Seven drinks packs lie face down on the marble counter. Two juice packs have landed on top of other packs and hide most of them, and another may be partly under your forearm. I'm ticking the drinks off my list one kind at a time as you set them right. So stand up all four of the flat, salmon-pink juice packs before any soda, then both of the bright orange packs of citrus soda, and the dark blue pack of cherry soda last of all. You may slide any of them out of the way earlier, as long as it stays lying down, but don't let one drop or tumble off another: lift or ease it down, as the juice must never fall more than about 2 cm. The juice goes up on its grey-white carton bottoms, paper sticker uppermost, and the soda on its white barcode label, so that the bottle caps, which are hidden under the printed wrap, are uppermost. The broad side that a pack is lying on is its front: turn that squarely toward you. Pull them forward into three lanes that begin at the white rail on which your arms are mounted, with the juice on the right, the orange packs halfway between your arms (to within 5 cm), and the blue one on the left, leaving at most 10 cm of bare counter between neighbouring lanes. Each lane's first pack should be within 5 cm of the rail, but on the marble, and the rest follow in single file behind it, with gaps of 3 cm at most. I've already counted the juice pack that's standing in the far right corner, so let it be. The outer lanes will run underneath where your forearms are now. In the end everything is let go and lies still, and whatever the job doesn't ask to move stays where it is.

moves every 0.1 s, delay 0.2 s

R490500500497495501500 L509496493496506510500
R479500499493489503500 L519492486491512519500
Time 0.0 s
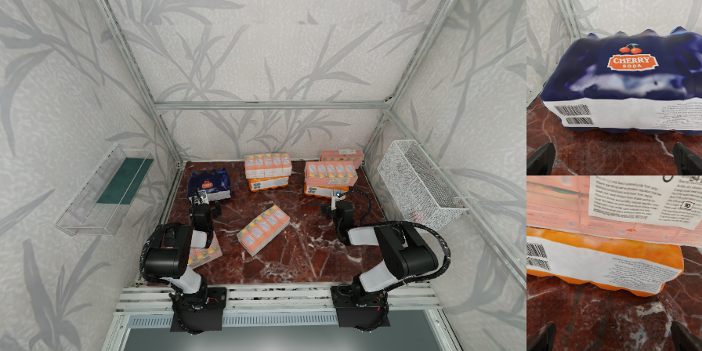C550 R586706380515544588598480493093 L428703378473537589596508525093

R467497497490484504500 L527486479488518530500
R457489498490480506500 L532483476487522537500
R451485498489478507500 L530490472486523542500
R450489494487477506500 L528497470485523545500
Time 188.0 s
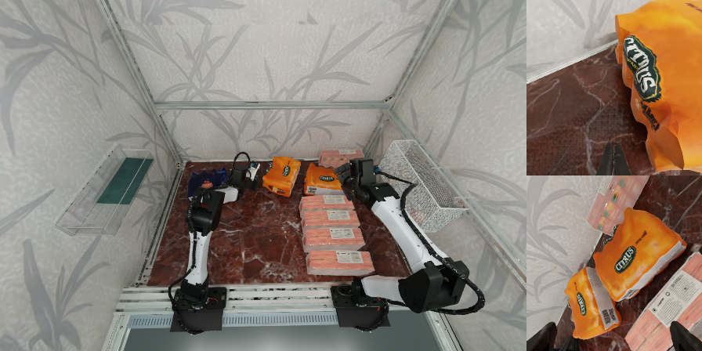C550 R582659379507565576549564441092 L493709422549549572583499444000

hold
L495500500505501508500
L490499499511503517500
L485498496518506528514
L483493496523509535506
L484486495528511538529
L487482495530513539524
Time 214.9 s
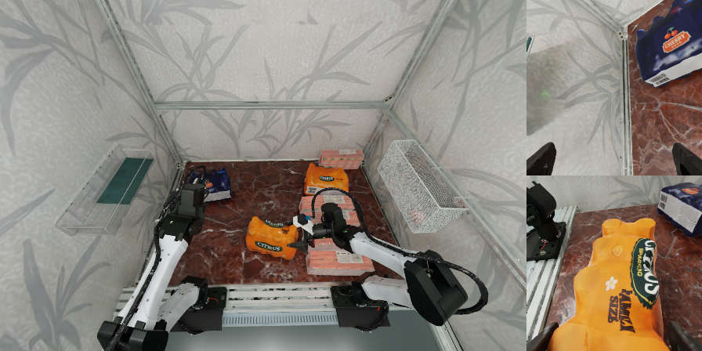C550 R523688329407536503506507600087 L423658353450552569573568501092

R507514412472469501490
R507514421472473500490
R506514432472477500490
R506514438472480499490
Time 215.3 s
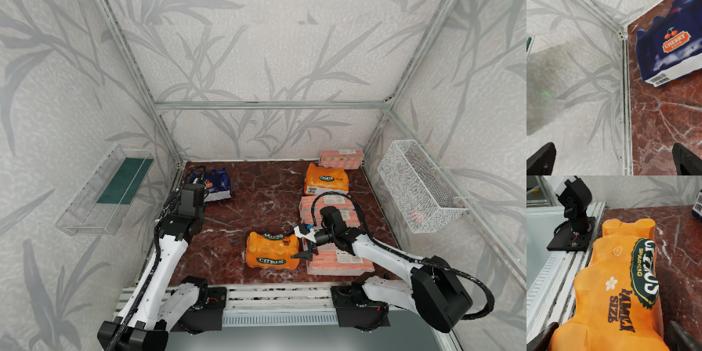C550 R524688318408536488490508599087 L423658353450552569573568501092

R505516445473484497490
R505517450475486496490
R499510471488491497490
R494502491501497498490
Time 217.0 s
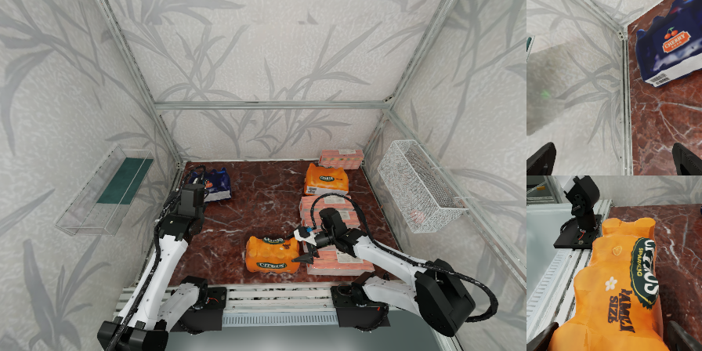C550 R524688316408538486488508599087 L423658353450552569573568501092

R500500500500500500490
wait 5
R500500499500500500514
R500500500500500500507
R500500500500500500506
hold
R500501500503498501500
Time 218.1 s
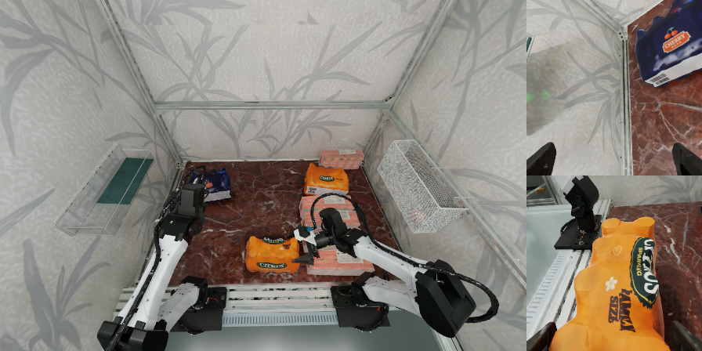C550 R524688316408538486489510599092 L423658353450552569573568501092

R500501500503498501500
R504494501
R508488501
R516476504501500500500
R523465506
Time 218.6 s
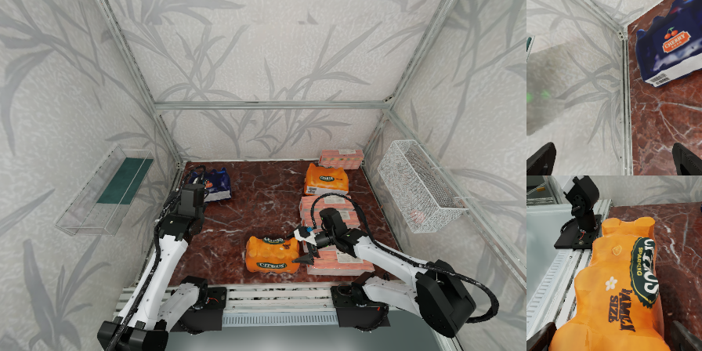C550 R524688316409538486489509599092 L423658353450552569573568501092

R530465521505506496500
R536474531506511490500
R545488541506514482500
R552500550506516475500
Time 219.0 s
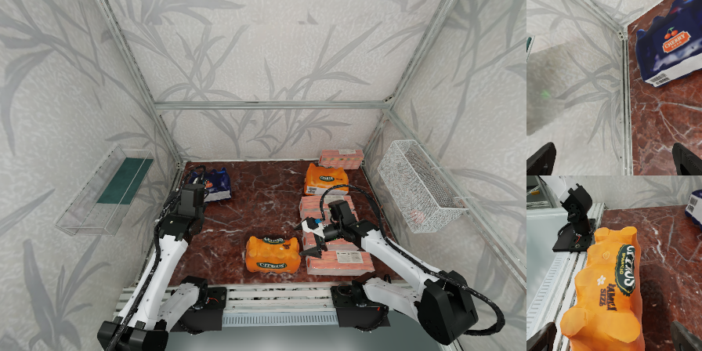C550 R531679322408540492495508600092 L423658353450552569573568501092

R557510555506514469500
R561516555506511466500
R564518554507508465485
R567518554507505465485
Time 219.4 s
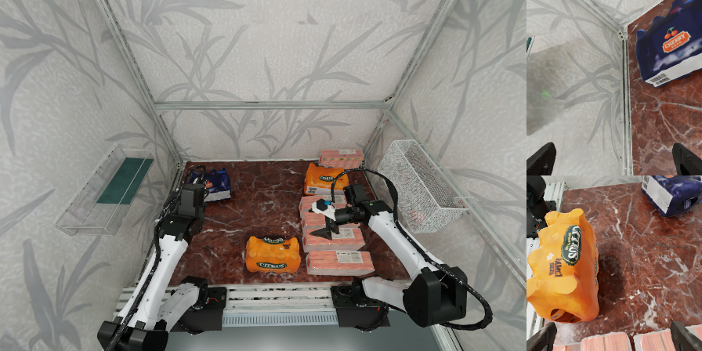C550 R546675339418557510514502599092 L423658353450552569573568501092

R569518553507503465475
R571516554507501466483
R572516553507499467475
R574515553507498468483
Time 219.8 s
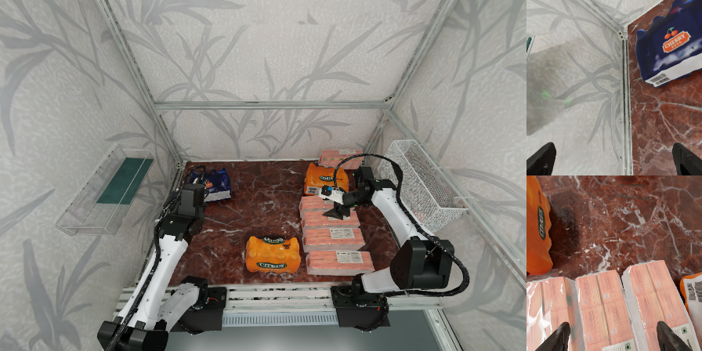C550 R564679358439577520521492597066 L423658353450552569573568501092

R574515552507496469481
R574514552507495470489
R573515554507494471493
R573516555507493471500
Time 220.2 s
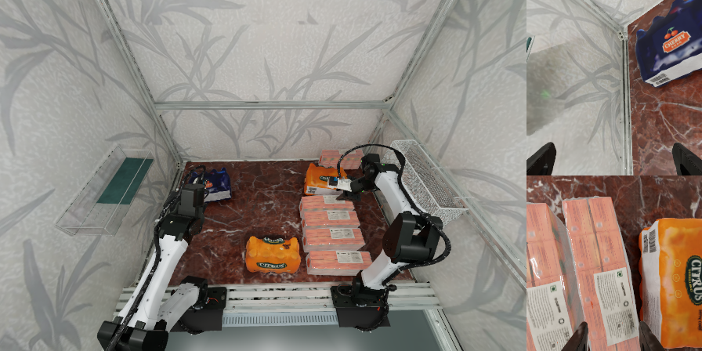C550 R584683376461589526518480596038 L423658353450552569573568501092

R568519556506493473500
R564521557506493475500
R556524557506493478500
R550527556506494480500
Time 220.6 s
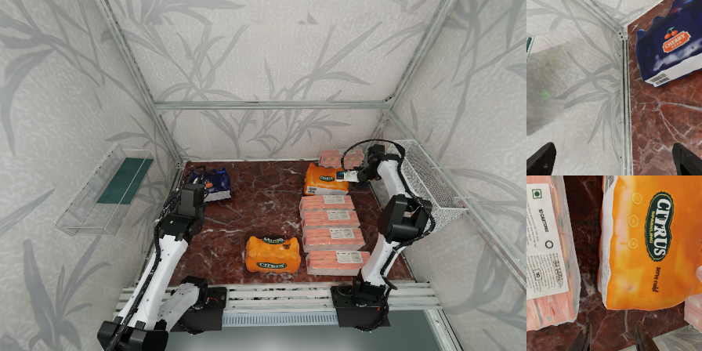C550 R603689394480593530507471596034 L423658353450552569573568501092

R539527546504495484500
R531526536504497487500
R523521521503498490500
R518517512503499492500
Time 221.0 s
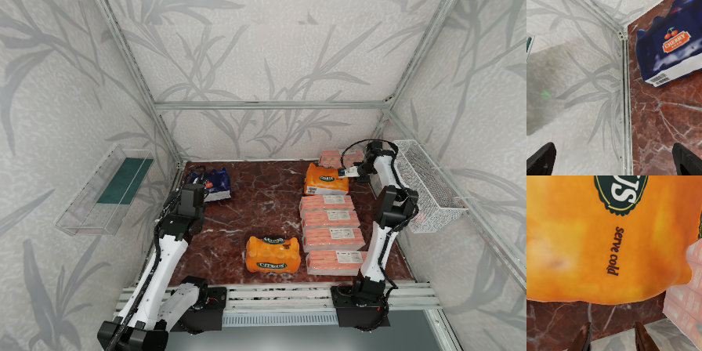C550 R613698410490594532497467594034 L423658353450552569573568501092

R516516509503500493500
R515521505501501494500
R514518503500501495500
R514512503501501495500
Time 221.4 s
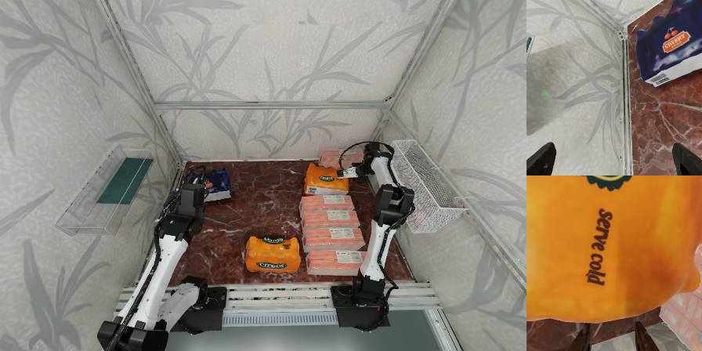C550 R615703413492594534495466594034 L423658353450552569573568501092

R514509503501501495500
R513510502500501495500
R513508502500501495500
R513507502500501495500
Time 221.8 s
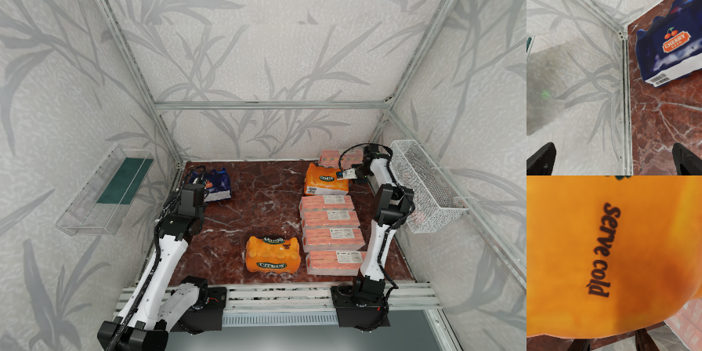C550 R615705413493594534495465594034 L423658353450552569573568501092

R511507501499501496500
R508507500499500497500
R504506499
R501502500
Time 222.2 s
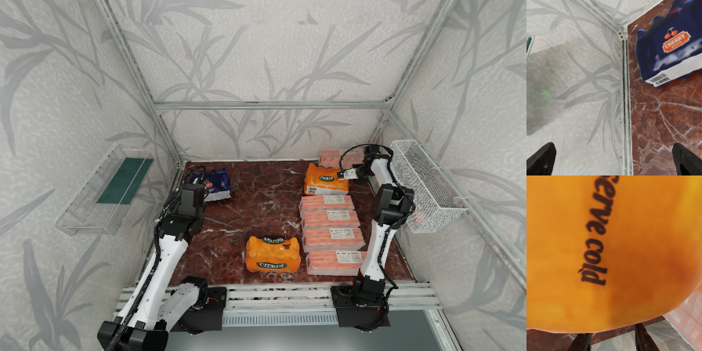C550 R618706414496594535494465593034 L423658353450552569573568501092

hold
R499498500
R498498500
R498499500
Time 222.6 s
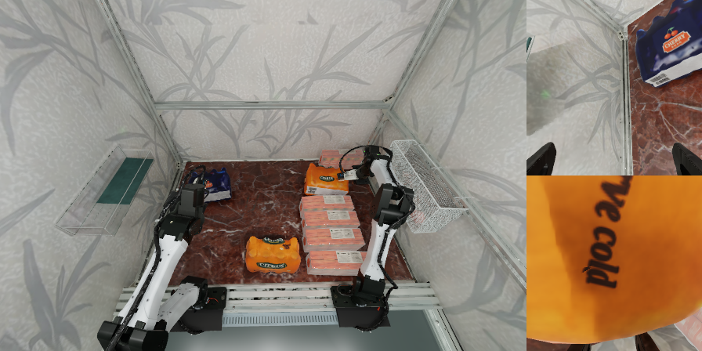C550 R619708414497594534493466594034 L423658353450552569573568501092

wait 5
R486501500499499502500
R473503501499498504500
R461506500498496507500
R450507499497494510500
R447505499497493512500
R438504500498492512500
R428504501498490512500
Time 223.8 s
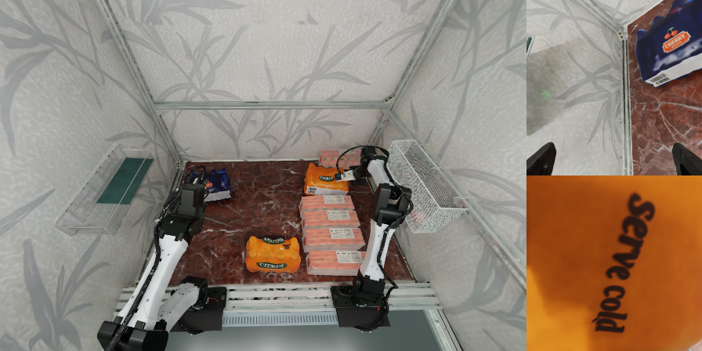C550 R615709414496594533494467594034 L423658353450552569573568501092

R421504501498489512500
R427504497497489512500
R427503494496490512500
R428503492495491511500
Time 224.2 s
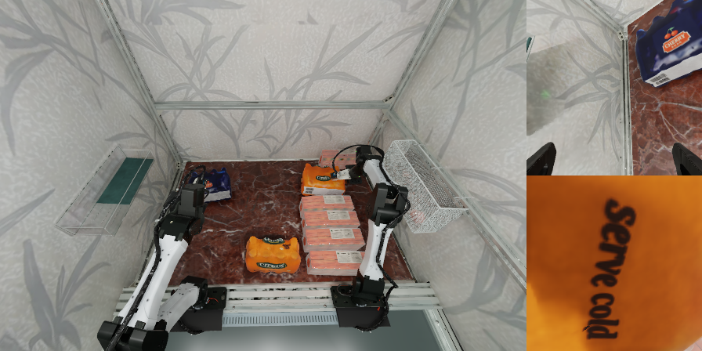C550 R609709416496594535493465593034 L423658353450552569573568501092

R428502492495491510500
R426502492495491510500
R424501492495491510500
R423501492495491510500
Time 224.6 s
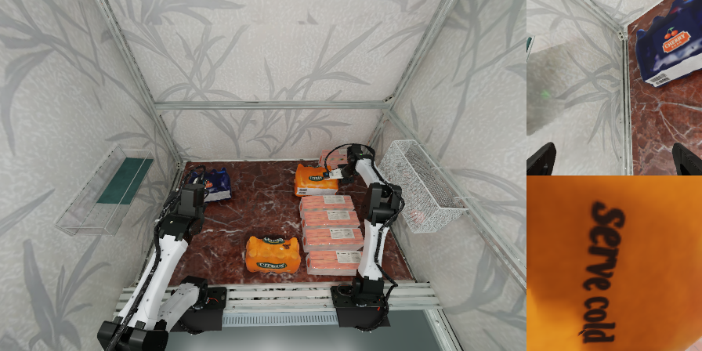C550 R600709417494593535492464593034 L423658353450552569573568501092

R424501492496492509500
R426500493496492509500
R427500494496492509500
R429500495496492509500
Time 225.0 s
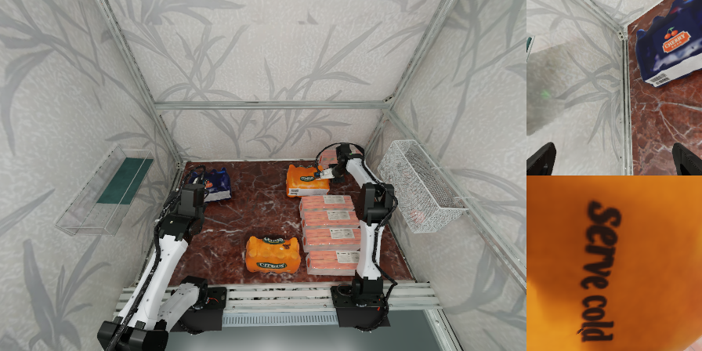C550 R588709418493594535490465593034 L423658353450552569573568501092

R430501496497493508500
R430502496497493508500
R432503496497494509500
R439504496497494509500
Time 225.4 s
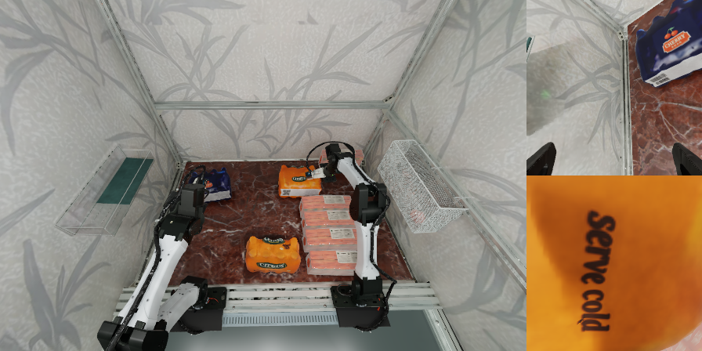C550 R577708418492594534487465593034 L423658353450552569573568501092

R451502498498497506500
R461500501499499502500
R472500501499500501500
R477499502500500502500
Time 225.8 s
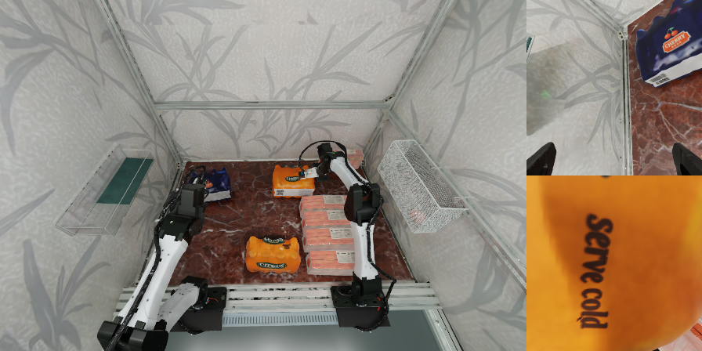C550 R569708418493594534487466593034 L423658353450552569573568501092

R479499502501500503500
R481498503501500503500
R484498503
R487498504501500502500
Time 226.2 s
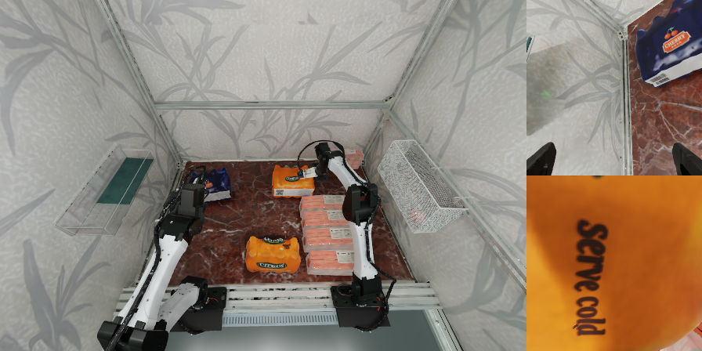C550 R569708418497594533488467594034 L423658353450552569573568501092

R489497504501501502500
R490497504
R489497504
R489497504
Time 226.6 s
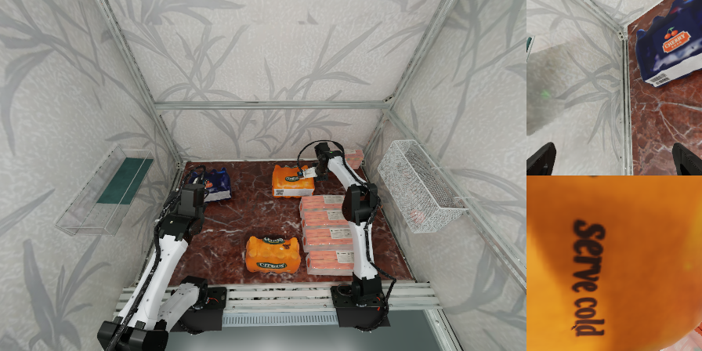C550 R570708418497594533488467594034 L423658353450552569573568501092

R489497505
R489497505
R489497504
R489497504
R489497503502499502500
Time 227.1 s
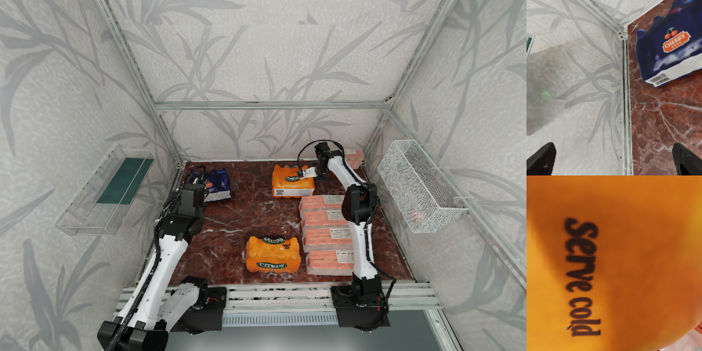C550 R570708419498595532489468594034 L423658353450552569573568501092

R490497503502499502500
R490497503502498502500
R490497503502498502500
R490497503502498502500
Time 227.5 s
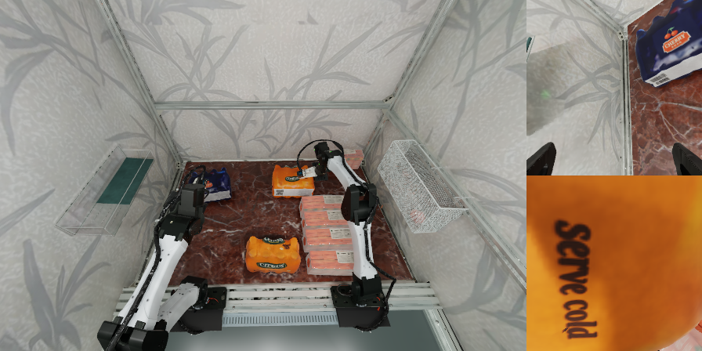C550 R570708419499595532490468594034 L423658353450552569573568501092

R482498505502499502500
R475498506502500501500
R466498507
R458498506502499502500
R463503492498504502500
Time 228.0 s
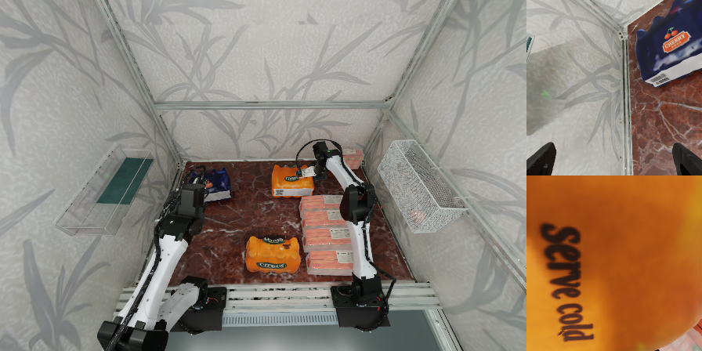C550 R568707420501594533490467594034 L423658353450552569573568501092

R472509479495509501500
R480512467493515500500
R485512460493519500500
R482508461495520501500
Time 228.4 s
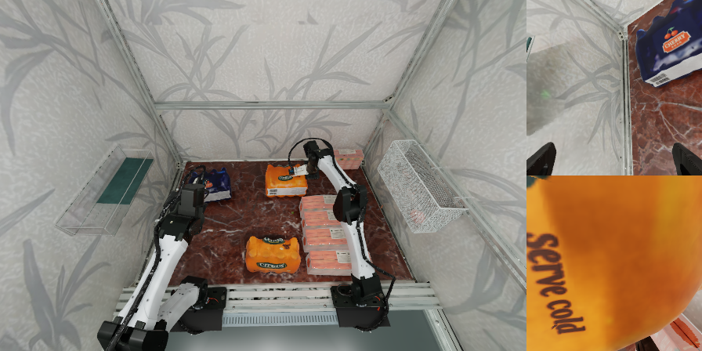C550 R560706421505593536495464593034 L423658353450552569573568501092

R477505464497520502500
R473504468498521503500
R471503471500521504500
R471502474501522504500
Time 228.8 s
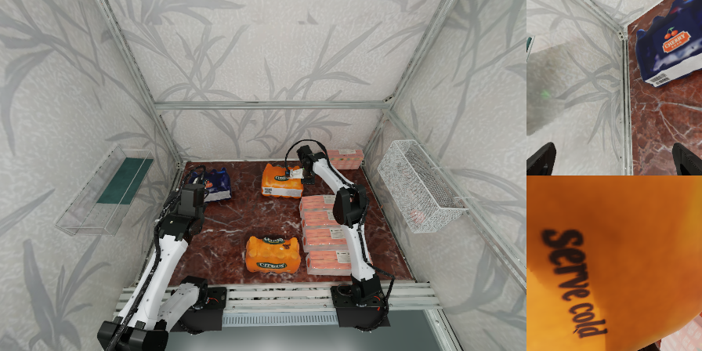C550 R557707413513593534513464593034 L423658353450552569573568501092

R472500477502523504500
R480500484502517504500
R484500488502514504500
R487500492501512504500
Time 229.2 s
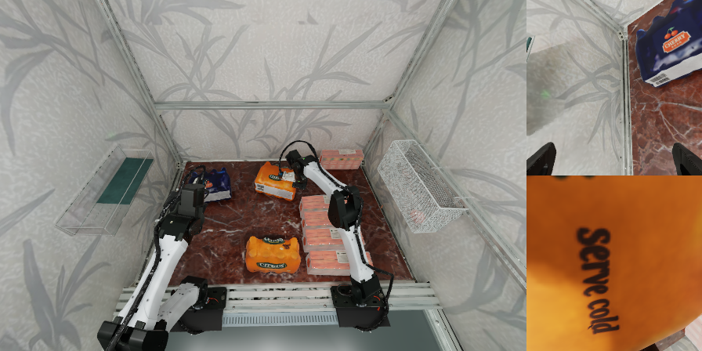C550 R548707406519593532531463588034 L423658353450552569573568501092

R489500494501511503500
R489501495501510503500
R489502496501508503500
R490503498501506502500
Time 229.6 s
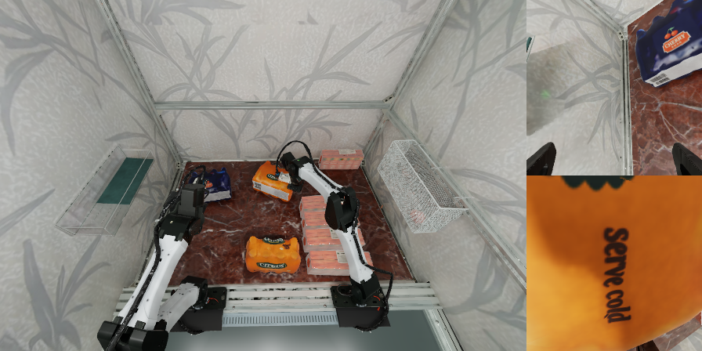C550 R544706402521593530541464584034 L423658353450552569573568501092

R492504498500503502500
R493505497499502502500
R494507496498500502500
R494506497
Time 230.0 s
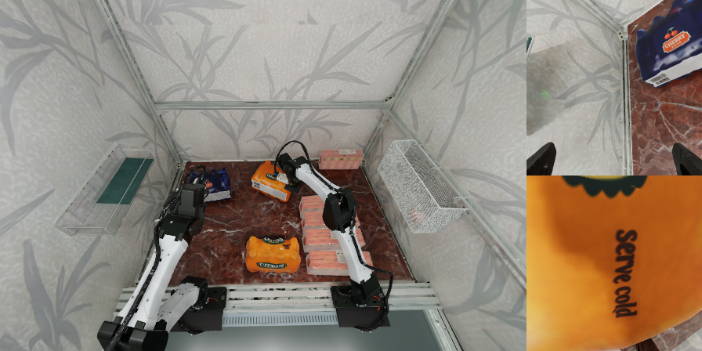C550 R542706400522593529545464581034 L423657353450552569573568501092

R495506498
R495506499
R496506500
R496506500
